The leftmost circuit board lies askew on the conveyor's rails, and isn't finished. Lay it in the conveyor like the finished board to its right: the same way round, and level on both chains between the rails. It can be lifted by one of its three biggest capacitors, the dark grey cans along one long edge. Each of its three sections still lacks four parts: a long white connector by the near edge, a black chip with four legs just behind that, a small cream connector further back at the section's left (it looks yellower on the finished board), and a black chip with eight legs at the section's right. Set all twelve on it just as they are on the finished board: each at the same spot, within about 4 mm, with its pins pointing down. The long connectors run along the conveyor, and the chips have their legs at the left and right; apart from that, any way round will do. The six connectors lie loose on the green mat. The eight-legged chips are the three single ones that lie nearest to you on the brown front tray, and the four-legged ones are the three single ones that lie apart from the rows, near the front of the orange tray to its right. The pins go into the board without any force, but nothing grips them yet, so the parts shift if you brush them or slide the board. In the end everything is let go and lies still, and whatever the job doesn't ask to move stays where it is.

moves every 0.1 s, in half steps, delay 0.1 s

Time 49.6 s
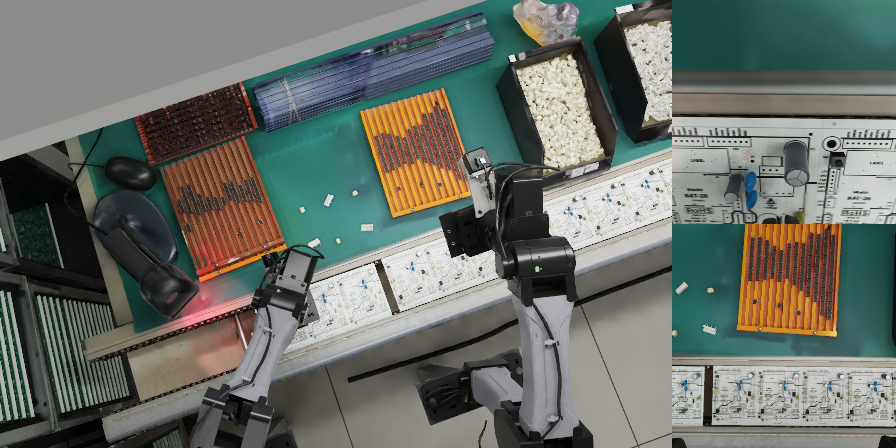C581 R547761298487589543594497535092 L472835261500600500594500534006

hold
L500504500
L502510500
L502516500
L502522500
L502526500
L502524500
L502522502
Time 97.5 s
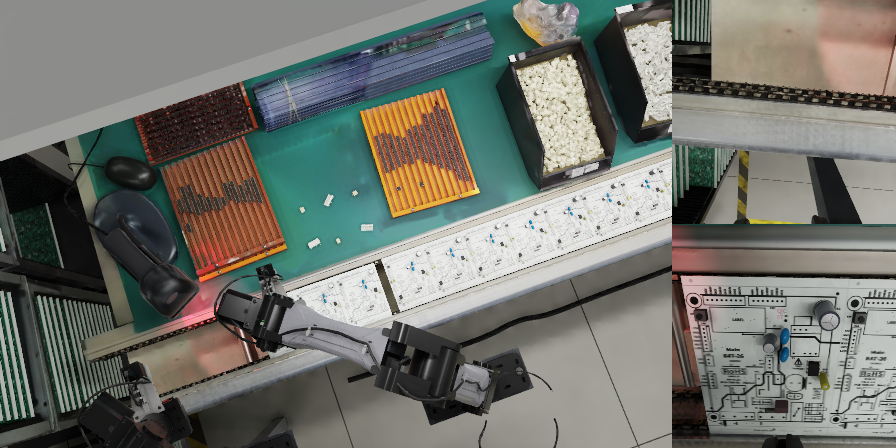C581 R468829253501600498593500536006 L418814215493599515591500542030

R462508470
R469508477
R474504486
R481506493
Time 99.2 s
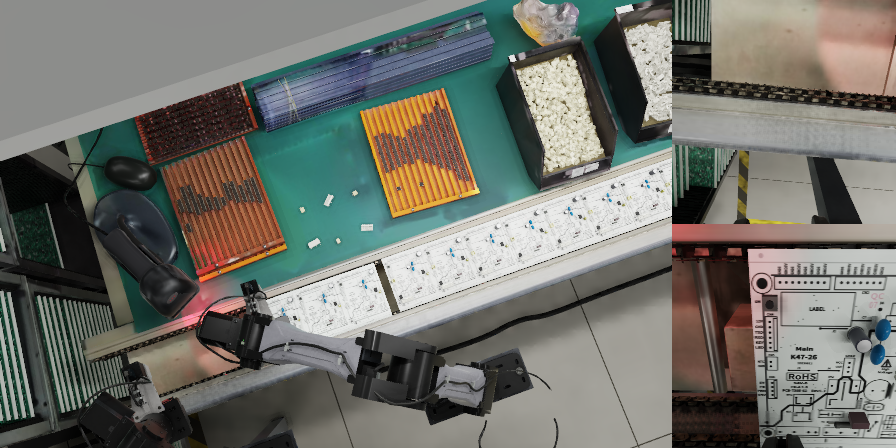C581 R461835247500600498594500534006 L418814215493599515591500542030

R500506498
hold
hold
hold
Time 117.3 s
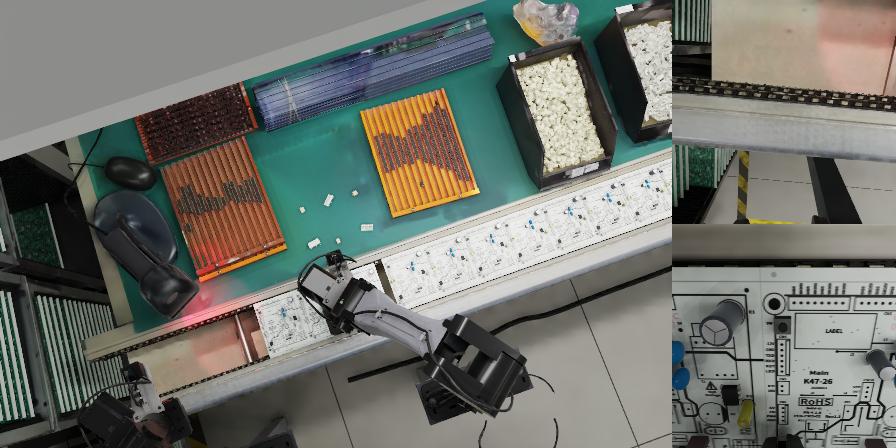C581 R500838262499600500594501534006 L418814215493599515591500542030

R507504495
hold
hold
hold
R500500498500500500514
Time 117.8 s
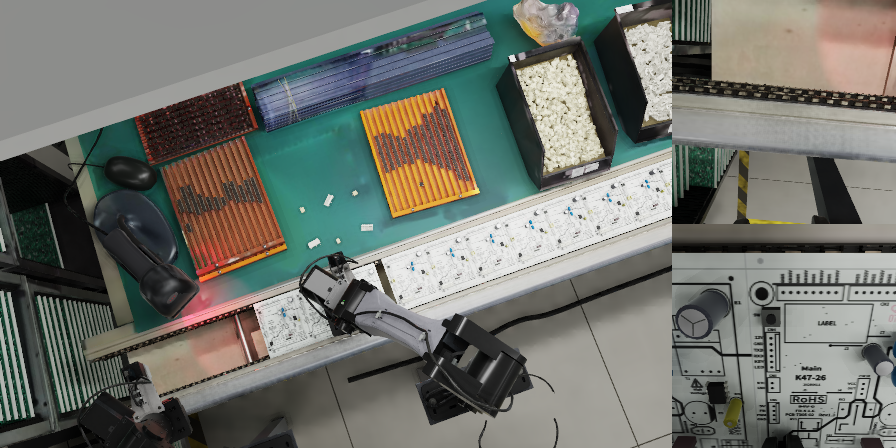C581 R501839261500600499594500534006 L418814215493599515591500542030

R500500500500500500510
R500498500500500500506
hold
hold
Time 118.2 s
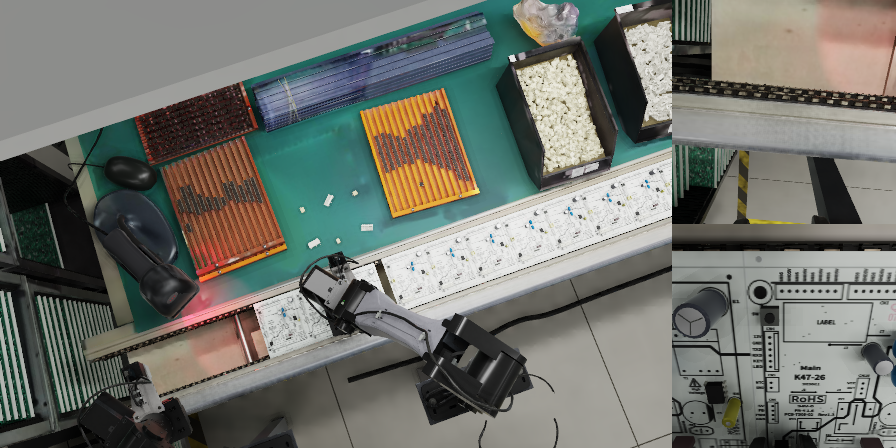C581 R501839261500600499594500534016 L418814215493599515591500542030

hold
R498450502
R496400501
R508394527500502502500
R522406554501506504500
R546442559498508498500
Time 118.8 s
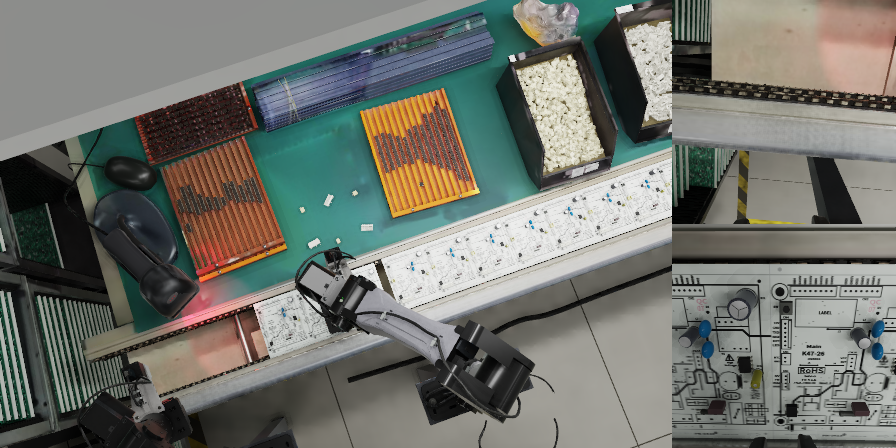C581 R499830264498600500594501533016 L418814215493599515591500542030

R559474565495508493511
R551484568497506495511
R545490575498506500507
R545492581498506500500
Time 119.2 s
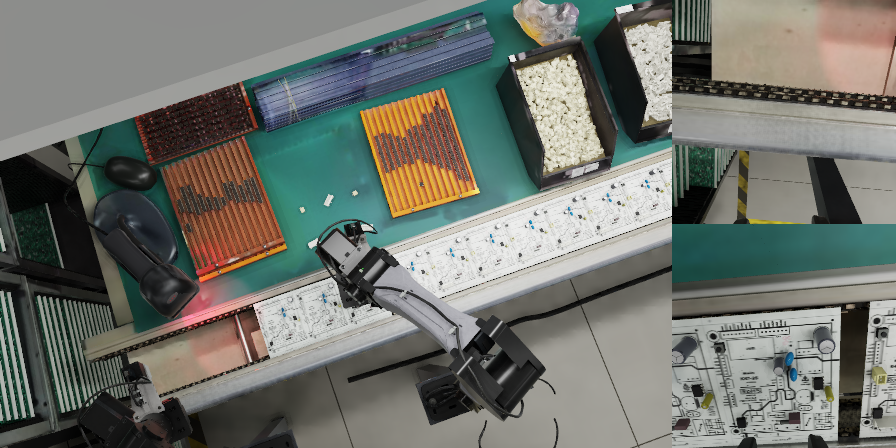C581 R507826274500600500597500525026 L418814215493599515591500542030

R544490583498504500500
R540486583500504500500
R541484581500504500500
R545486579498504500500
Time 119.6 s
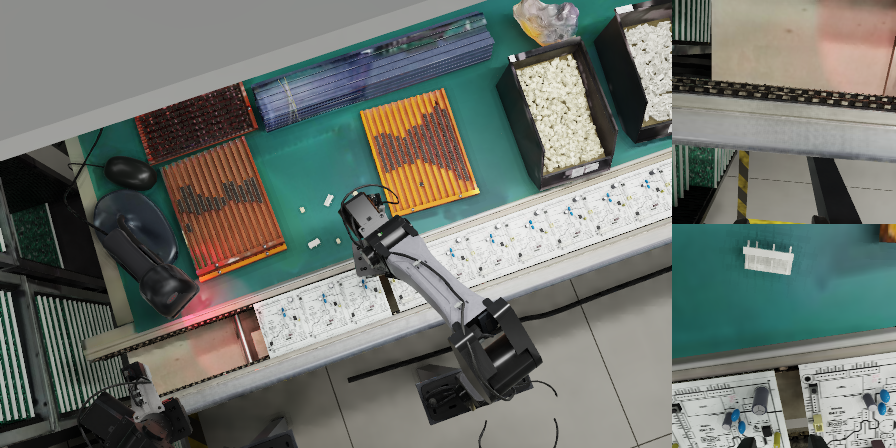C581 R514826287500600500598500518026 L418814215493599515591500542030

R547488580496504499500
R549488580496504497500
R547488580496506499500
R547488576498506500500
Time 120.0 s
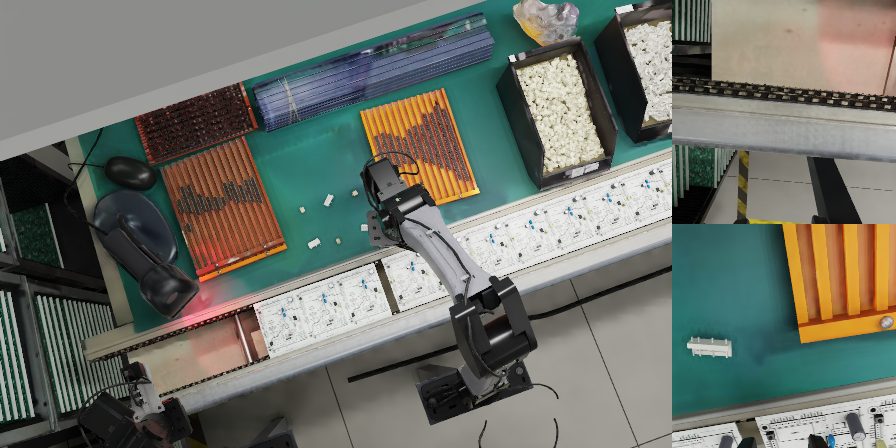C581 R521826301500600500599500511026 L418814215493599515591500542030

R549490576498506500500
R550492574496506499500
R544494569496506499500
R540498558
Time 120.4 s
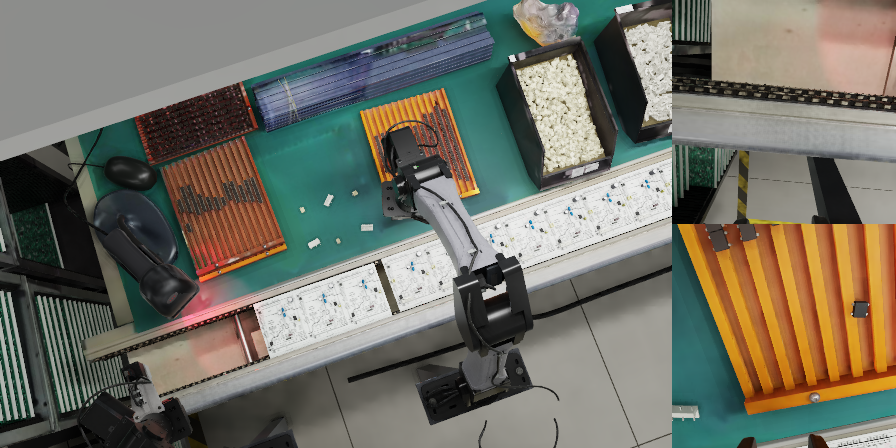C581 R528825314500600501600500505026 L418814215493599515591500542030

R534500543496502499500
R529500535496502499500
R526500528
R525502524
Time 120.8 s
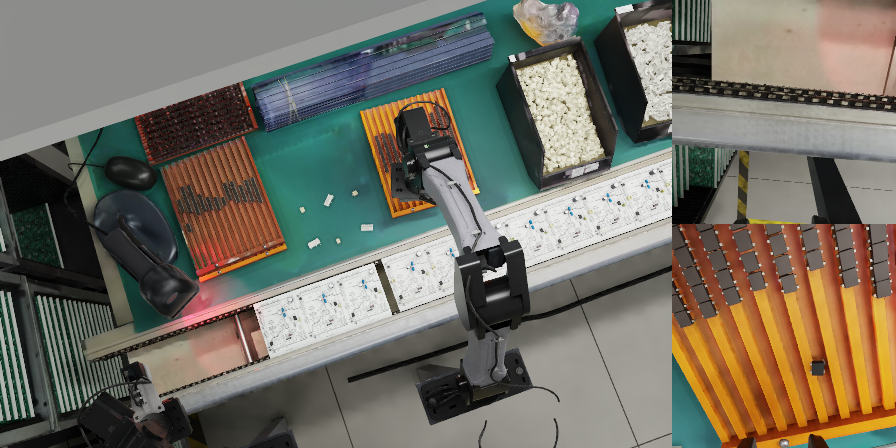C581 R531826321500600501600500502026 L418814215493599515591500542030

R521504519
R519504519
R517504519
R519504521498500500500
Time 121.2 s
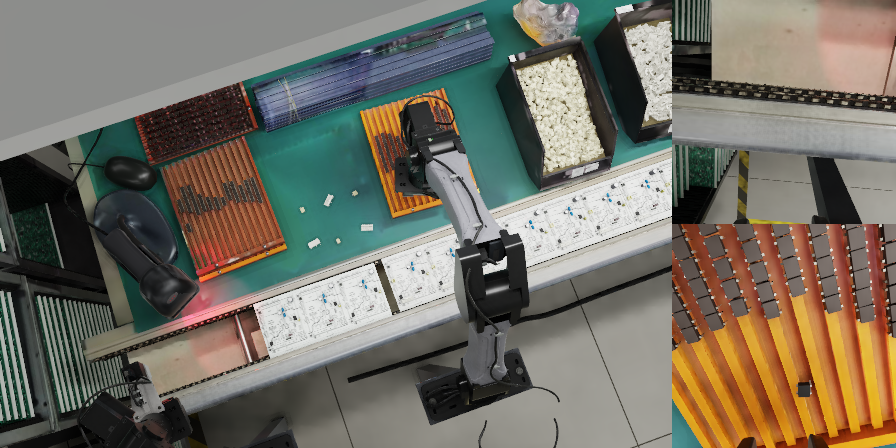C581 R533828323500600500600500501026 L418814215493599515591500542030

R519504519
R518502515
R514498512
R513496510
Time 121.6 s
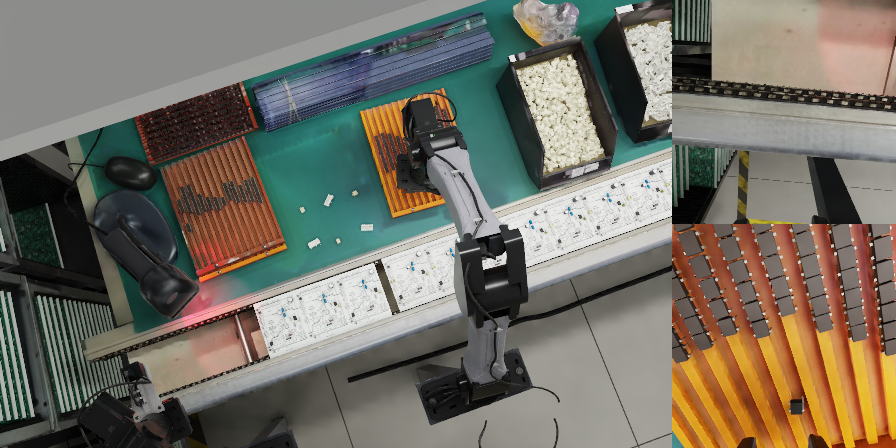C581 R534829325500600500600500501026 L418814215493599515591500542030

R513494510
R513496508
R513496508
R511496506
R506498501
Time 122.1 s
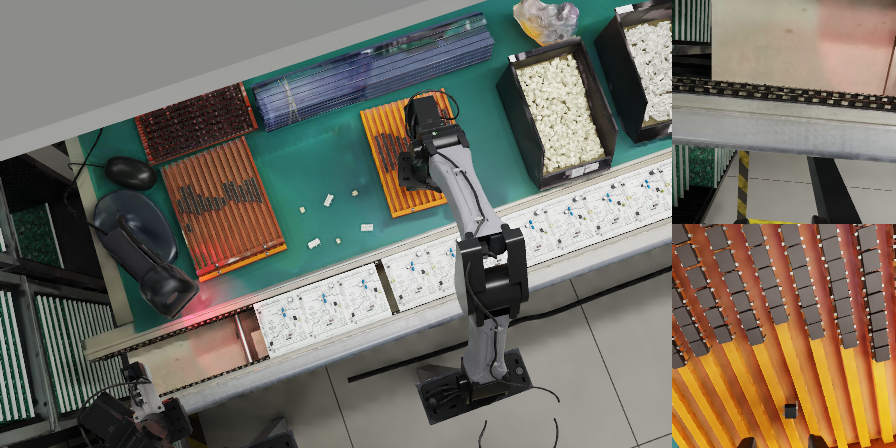C581 R535828326500600500600500501026 L418814215493599515591500542030

hold
hold
hold
hold
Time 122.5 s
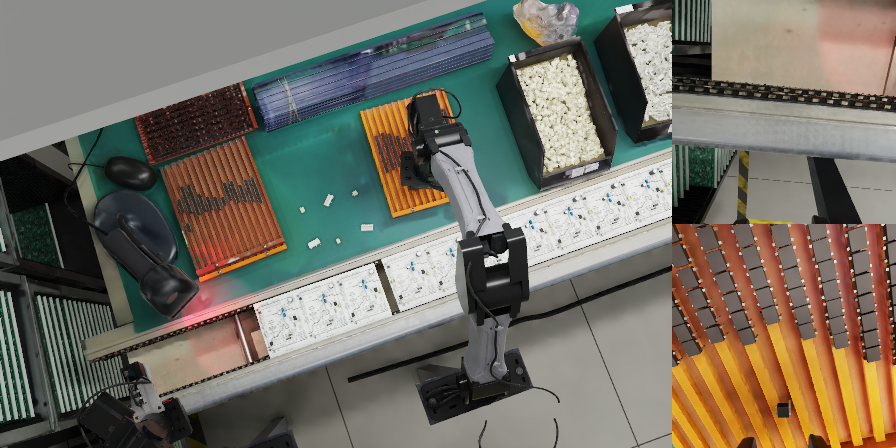C581 R536828326500600499600500501026 L418814215493599515591500542030

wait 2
R498510502500496500500
R498516502
R498522502500492500500
R498522502
R497524504
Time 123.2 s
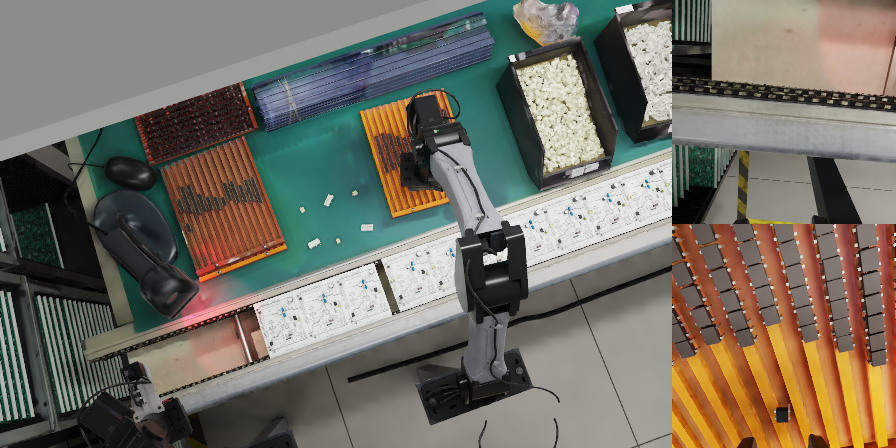C581 R536830326501600498600499503026 L418814215493599515591500542030

R497526504
R498532500
R498530498
R498522498
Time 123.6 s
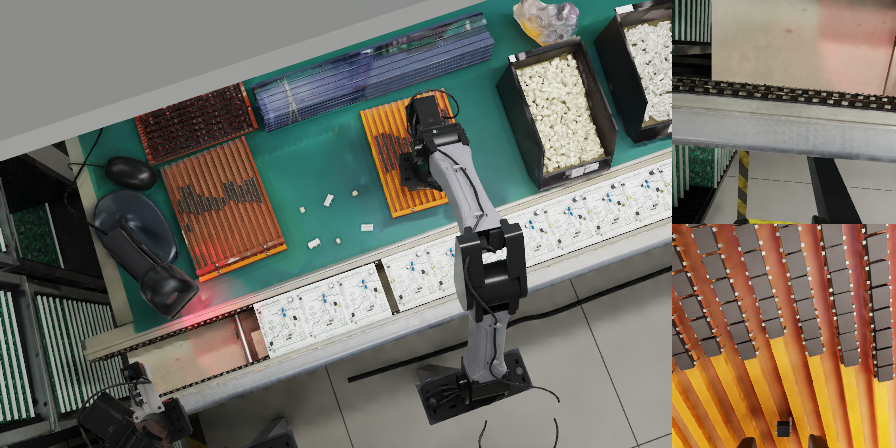C581 R536831326501600499600499505026 L418814215493599515591500542030

R498516498
R498514498
R498514498
R499514496
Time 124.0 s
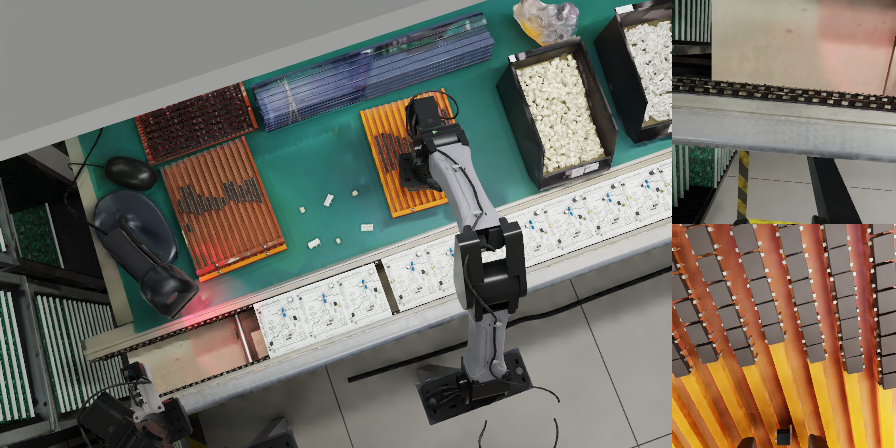C581 R536832326501600499600499505026 L418814215493599515591500542030

R500510498
R498504500
hold
hold
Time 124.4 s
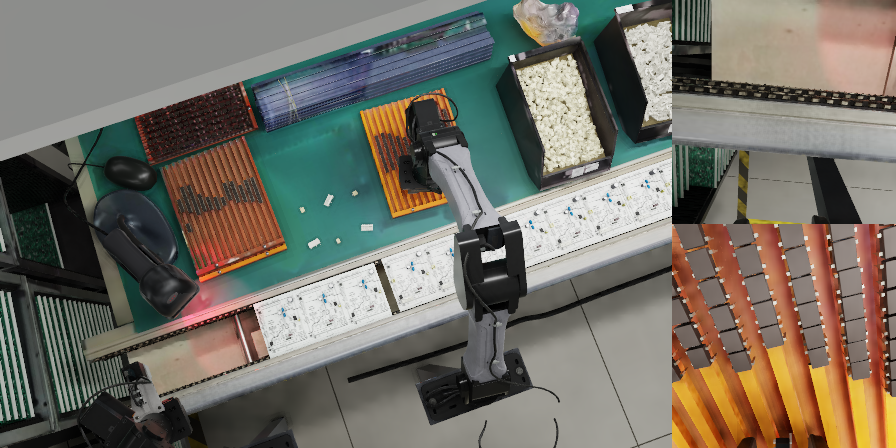C581 R536834326501600499600499505026 L418814215493599515591500542030

hold
hold
R500500498500500500495
R500500500500500500495
R500500500500500500492
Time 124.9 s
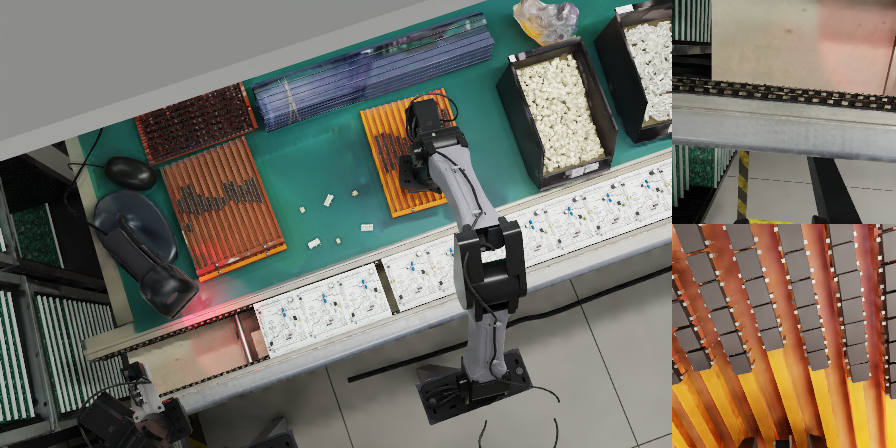C581 R536834326501600499600499505024 L418814215493599515591500542030

R498500498500500502492
R498500498500500502492
R498500498500500502493
R496500497500500502494
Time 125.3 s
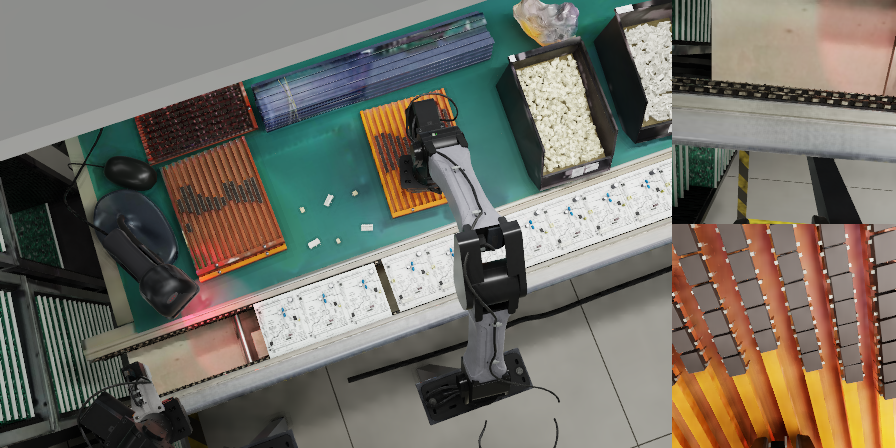C581 R536834326502600499600498505014 L418814215493599515591500542030

R496500497500500502495
R496500497499500504495
R496500497499502504495
R496500497498500502495
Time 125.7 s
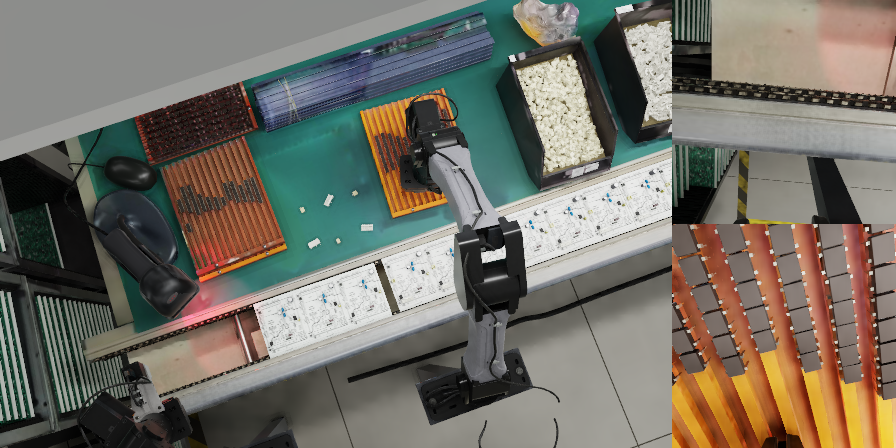C581 R537834326502600500600498505006 L418814215493599515591500542030

R496500497498500502495
R496500497498500502495
R496450499498502502506
R496400501
R481396481500498500500
R469408461504496499500
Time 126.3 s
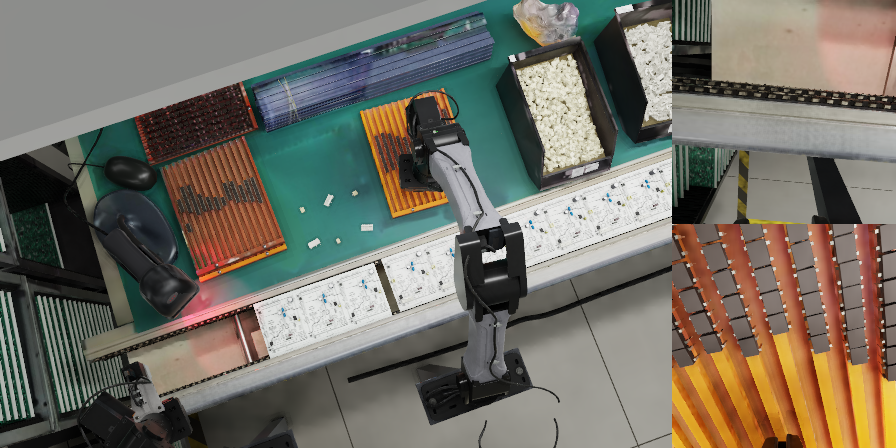C581 R535830326499600498600501505005 L418814215493599515591500542030

R462434432501494496500
R453456420499494494500
R453472424501496494500
R454480427503498494500
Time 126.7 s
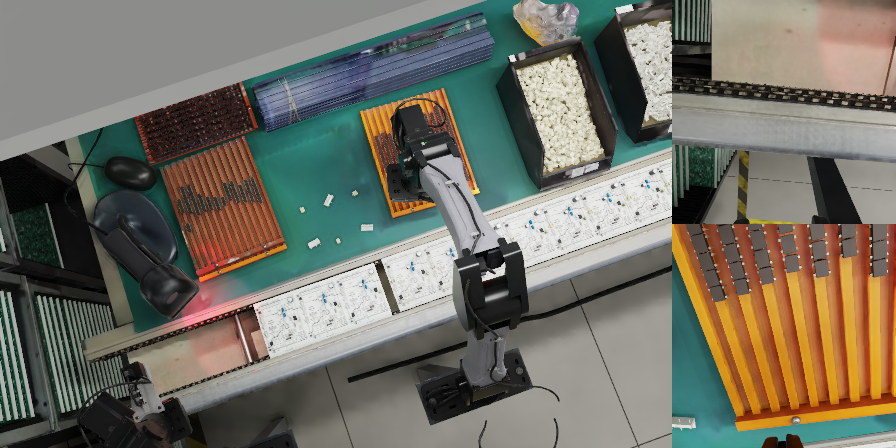C581 R528823317498600497599502511005 L418814215493599515591500542030

R470478455507500495500
R466476467512500498500
R463476466514500498500
R453480451514498498500
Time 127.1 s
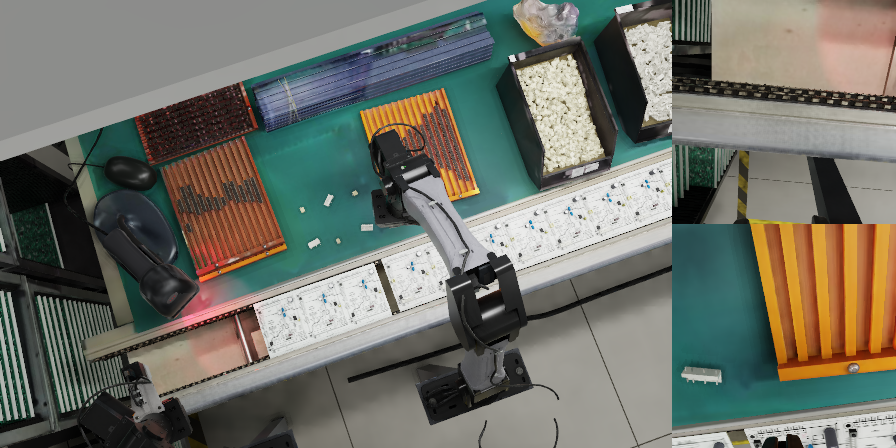C581 R522824306500600493599501515005 L418814215493599515591500542030

R460478468514500498500
R462478472514500500500
R460482470514502500500
R454484455514500500500
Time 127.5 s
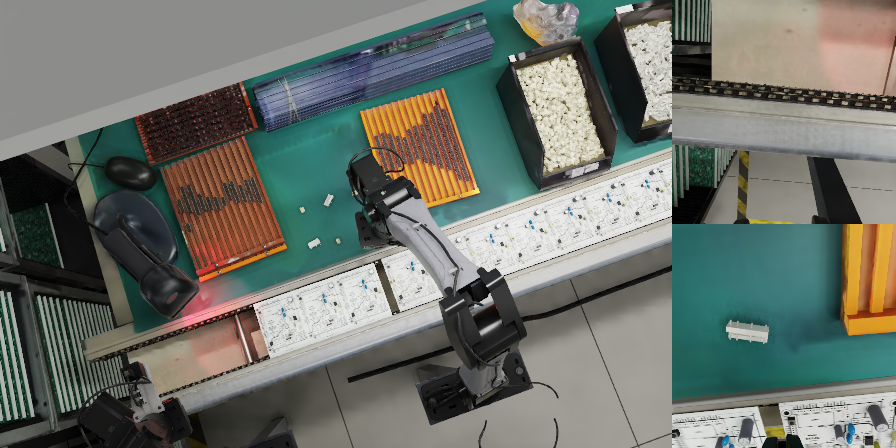C581 R515825296500600493598501519006 L418814215493599515591500542030

R460480468514500500500
R460480470514502500500
R458482470514502500500
R452486455514500500500
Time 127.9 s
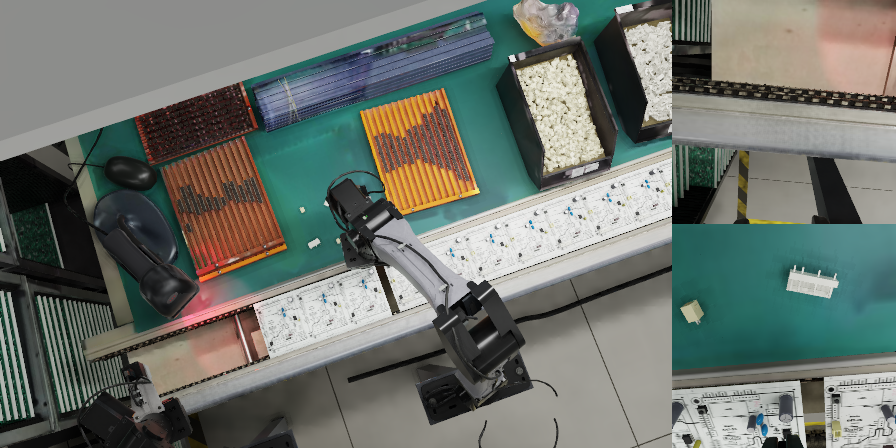C581 R508826287500600493597501523006 L418814215493599515591500542030

R460482468514500500500
R460482470514502502500
R458482468514502502500
R450486454514500502500
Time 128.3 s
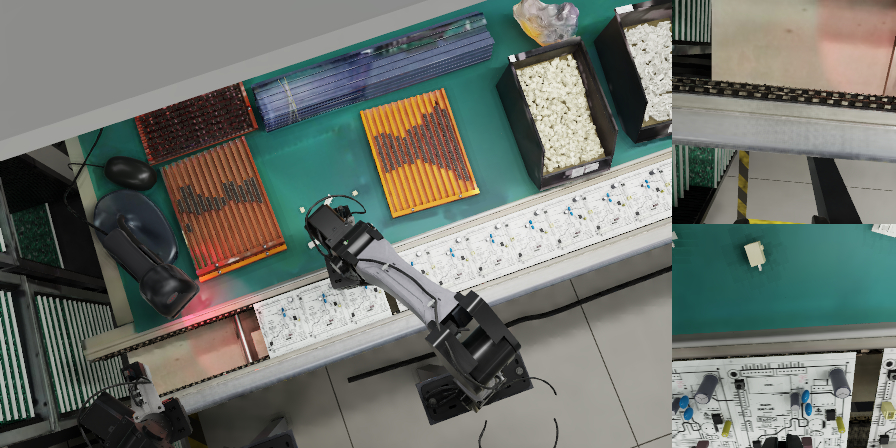C581 R501827278501600493596501527006 L418814215493599515591500542030

R459482466514500502500
R460488470514502504500
R456492469514504504500
R448500456512502504500
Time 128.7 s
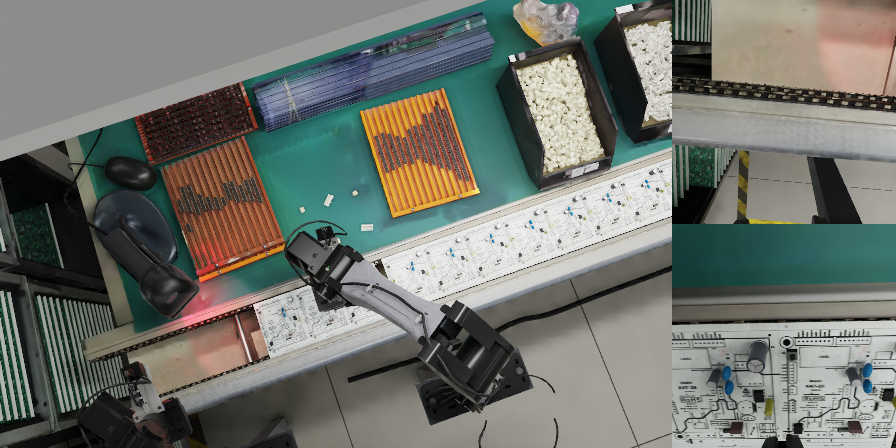C581 R495828269502600493595500531006 L418814215493599515591500542030

R456496467512500504500
R457498465512502502500
R460498468510504499500
R460498468510502499500
